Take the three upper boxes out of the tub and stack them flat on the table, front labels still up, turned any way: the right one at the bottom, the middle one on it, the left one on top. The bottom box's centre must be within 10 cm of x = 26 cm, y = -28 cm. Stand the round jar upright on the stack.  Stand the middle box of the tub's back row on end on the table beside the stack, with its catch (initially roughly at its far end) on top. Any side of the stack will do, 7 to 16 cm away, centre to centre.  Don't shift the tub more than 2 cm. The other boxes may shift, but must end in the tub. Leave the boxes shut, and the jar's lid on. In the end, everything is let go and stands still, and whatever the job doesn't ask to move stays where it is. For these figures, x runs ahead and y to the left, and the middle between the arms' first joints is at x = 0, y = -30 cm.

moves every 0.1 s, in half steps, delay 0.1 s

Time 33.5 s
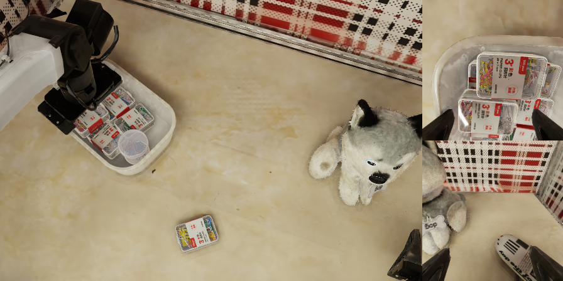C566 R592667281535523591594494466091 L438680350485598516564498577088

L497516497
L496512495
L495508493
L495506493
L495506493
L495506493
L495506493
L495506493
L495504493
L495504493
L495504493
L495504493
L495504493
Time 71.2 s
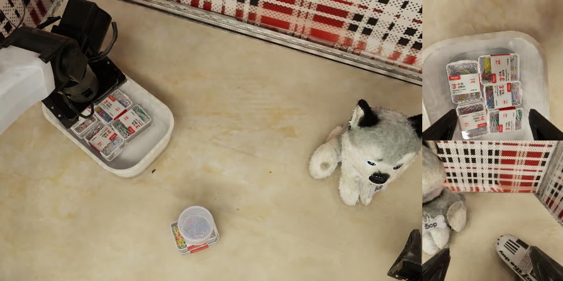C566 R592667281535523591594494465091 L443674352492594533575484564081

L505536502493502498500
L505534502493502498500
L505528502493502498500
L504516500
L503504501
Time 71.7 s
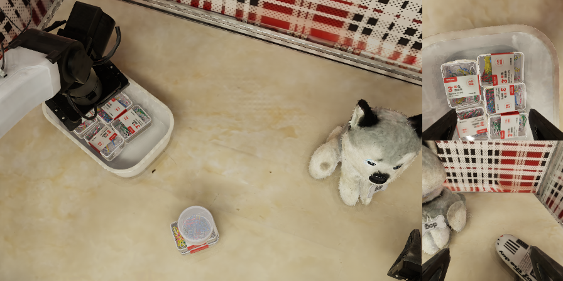C566 R592667281535523591594494465091 L443678352492595529576486564081

L501496504
L501494504
L501494502
L501494504
L501494502
L501494502
L501494502
L501494502
L501496502
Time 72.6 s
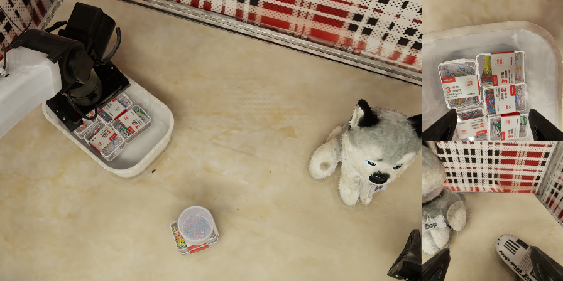C566 R592667281535523591594494465091 L443678352493595529576486564081

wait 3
L498516494
L497532491500502500500
L497542491
L497544491
L500532500
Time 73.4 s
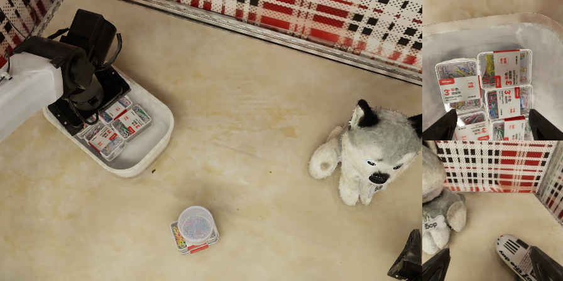C566 R592667281535523591594494465091 L443682351493596528576487563081

L501528502
L502524495
L505524490
L509520484
L512518481
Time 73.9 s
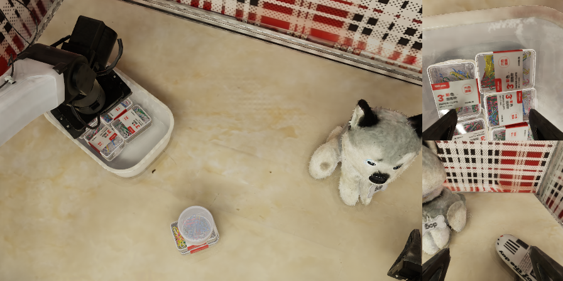C566 R592667281535523591594494465091 L443684352494595530576485563081

L515516477
L518514474
L520512467
L525512463
L523512464
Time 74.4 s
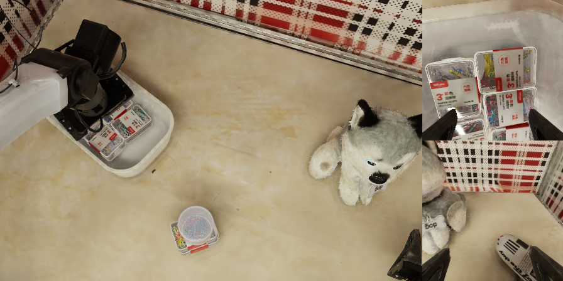C566 R592667281535523591594494465091 L444685351492595532577485562081

L519510465495498498500
L508496480502496499500
L499484492510496503500
L491482505515496505500
L485480516521494509500
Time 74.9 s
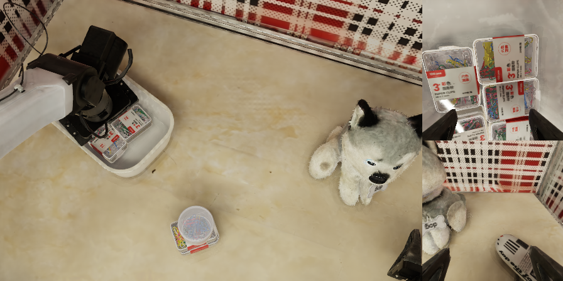C566 R592667281535523591594494465091 L446686349492595532577485563081

L487490517520496508500
L490500512515496505500
L494506507512496504500
L501510502510498503500
L507510495509498501500
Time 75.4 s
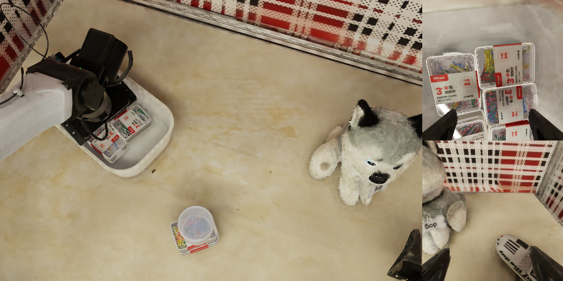C566 R592667281535523591594494465091 L445685350489592537577484562081

L512510491507498502500
L519510482
L521512477
L527510469
L527506464
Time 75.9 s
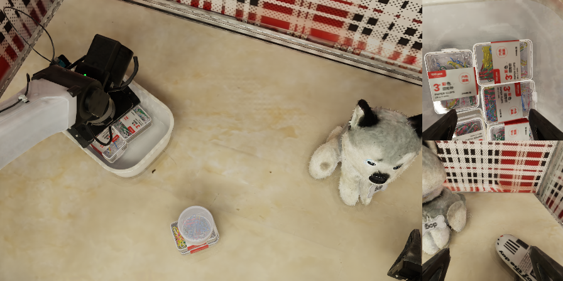C566 R592667281535523591594494465091 L447686349488591540577483562081

L523498481499494496500
L518488496500494494500
L513482506498494494500
L513484512499494492500
L513490512498494494500
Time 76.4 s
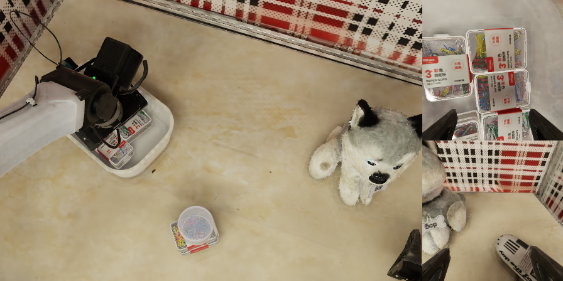C566 R592667281535523591594494465091 L450684349489591541576481562081

L510506503494496496500
L506520498493496498500
L500526496493498498500
L499528496494498500500
L499522498
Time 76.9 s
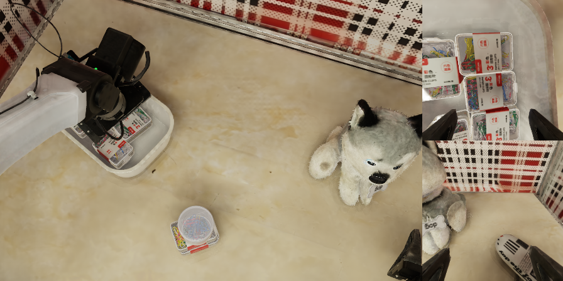C566 R592667281535523591594494465091 L452683351491591540575480563081

L499518498
L499512498
L500510500
L500508500
L500508500
L500508500
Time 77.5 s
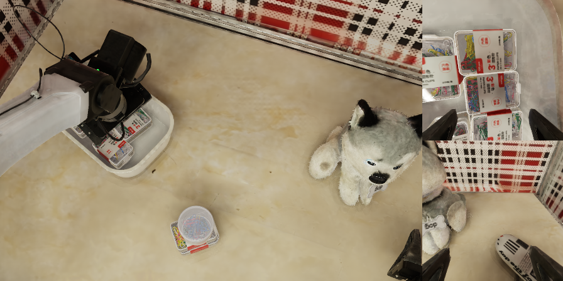C566 R592667281535523591594494465091 L452685351490592539575481563081

L499506498
hold
hold
hold
L496508506
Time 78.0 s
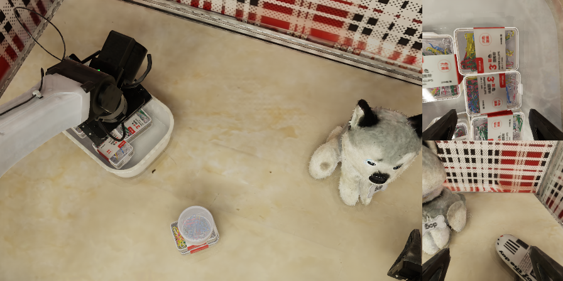C566 R592667281535523591594494465091 L452686351490592538575481564081

L493514509
L493518511
L497514510
L501512508
L502512510
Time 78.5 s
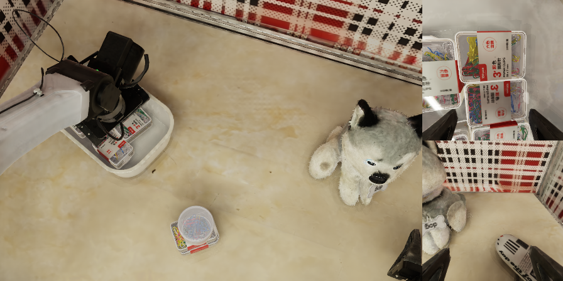C566 R592667281535523591594494465091 L450688352490592537573482565081

L502516510
L499516509
L502512506
L503508503
L501504502
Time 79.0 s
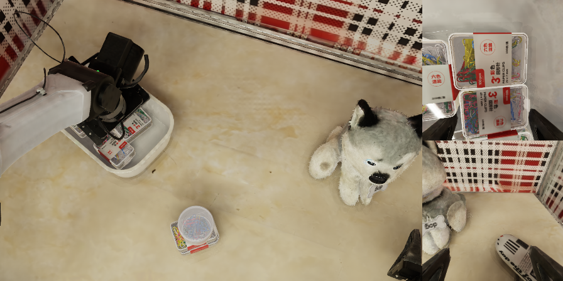C566 R592667281535523591594494465091 L450690353490592538573481566081

L501504502
L501504502
L501504502
L501504502
L501504502
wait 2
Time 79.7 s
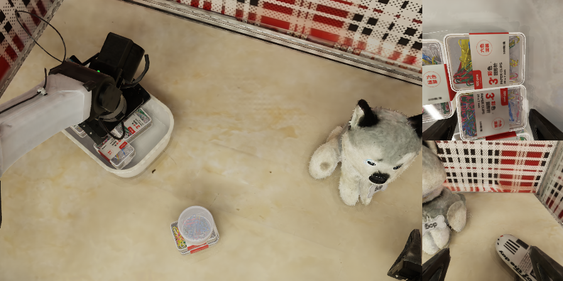C566 R592667281535523591594494465091 L451690353491592538574480565081

hold
hold
hold
L499502496500498500477
L499500496500498500477
L499496496500498500487
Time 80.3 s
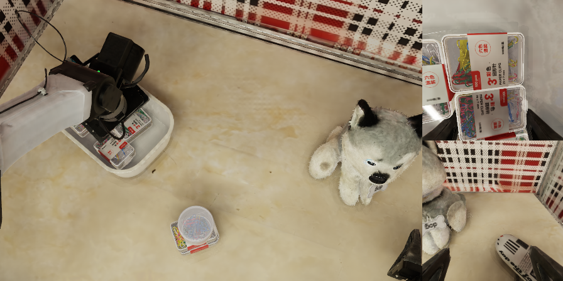C566 R592667281535523591594494465091 L451690354491592539574480564071

L499490496500498500488
L499460496500498500488
L499432496500498500488
L499394498
L501360504
L501376502506498498490
L499404496506498498490
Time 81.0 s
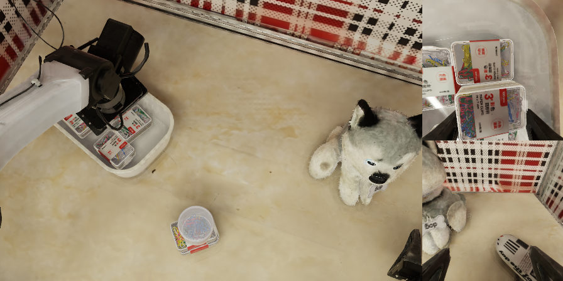C566 R592667281535523591594494465091 L451682354490593536574483565070

L496440489
L496460489
L498460494
L500458500508498497490
L503458501509498497490
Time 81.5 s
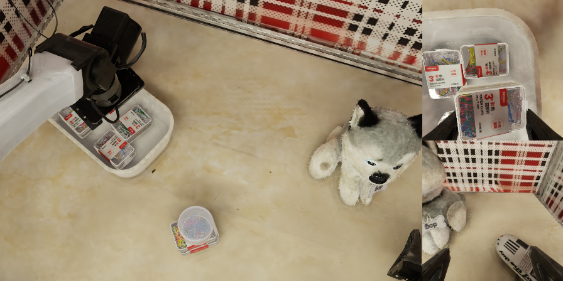C566 R592667281535523591594494465091 L450678353489593535575484565070

L504462505509500497490
L504474505508500497490
L503492503
L503506501
L500508500
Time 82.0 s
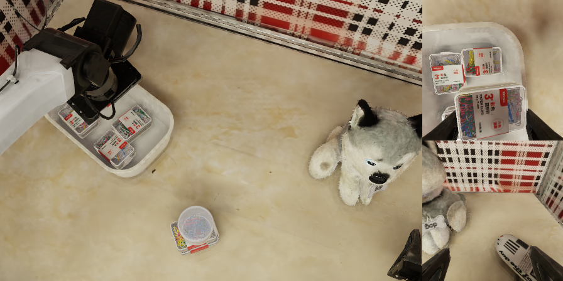C566 R592667281535523591594494465091 L450671353491592539574480564070

L500508500
L500508500
L501508502
L500508500
L500508500
L500508500
L499508498
L499508498
L499508498
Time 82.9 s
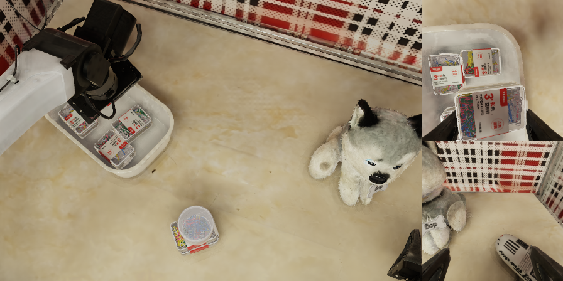C566 R592667281535523591594494465091 L450671354491591540574480564070

L497492475497516503490
L498474454497532503490
L497460429497540503490
L503436422504542499490
L509430420506542498490
L516450439505534496490
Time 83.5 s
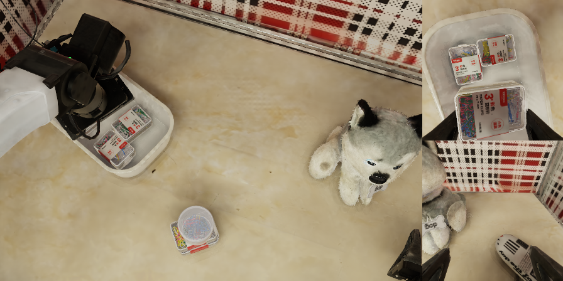C566 R592667281535523591594494465091 L447669343493592538583484554070

L515470437501536497490
L511486426497538499490
L509490409497542499490
L514480435501534497490
L516484441503536497490
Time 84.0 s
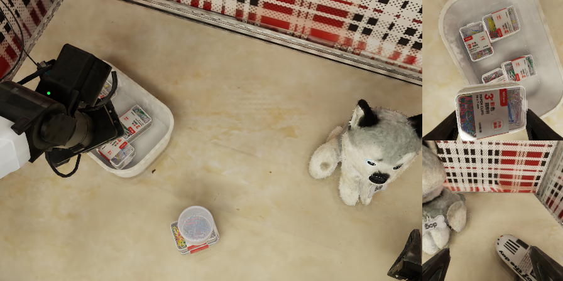C566 R592667281535523591594494465091 L447666329498592538591486539070

L515496437503538497490
L510510417499542498490
L511512413499544498490
L515510420502544495490
L517516425502544495490
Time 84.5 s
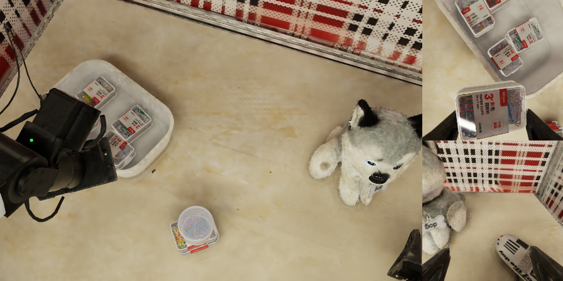C566 R592667281535523591594494465091 L446667314504593538597487521070

L517520424502546495490
L517522425503546497490
L517522425503546497490
L517524425502544495490
L515526424500544496490
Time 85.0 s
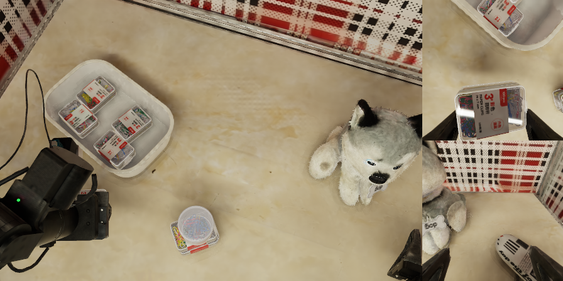C566 R592667281535523591594494465091 L446673296513593535599489494070

L515526424500544496490
L516526422500544496490
L513528420500544496490
L513530419499542498490
L510536445497530499490
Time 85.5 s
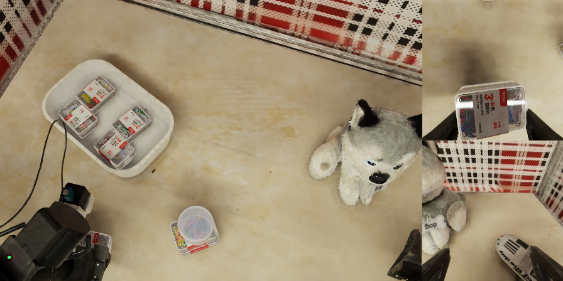C566 R592667281535523591594494465091 L446680280521592532595489470070

L508542469497518499490
L505542492497508497490
L512534498500506494490
L518518504502506493490
L519510506502506493490
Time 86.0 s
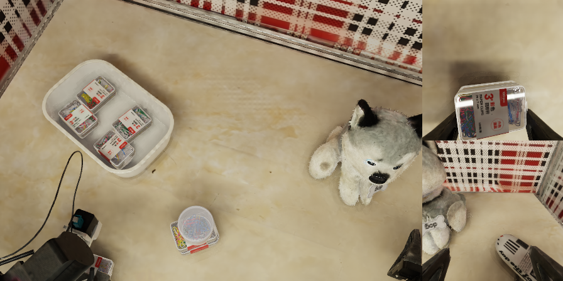C566 R592667281535523591594494465091 L445689274521593529592491462070

L518500504502506493490
L513498501500506494490
L511496500500506494514
L510496498499506496512
L510478498499506496509
